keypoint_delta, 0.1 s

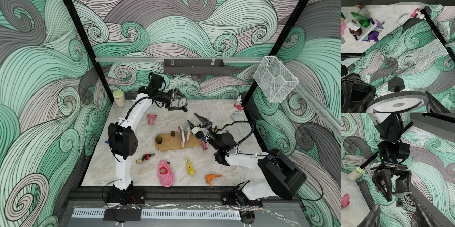R 111 555 440, -69 -37 62, 63 -73 26, 50. L 68 554 551, 91 41 6, 17 -52 84, 74. Camera 861, 0 76 65, 100 0 0

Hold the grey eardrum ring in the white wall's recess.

R489493510500501499500501499 L500503502493523466507481534
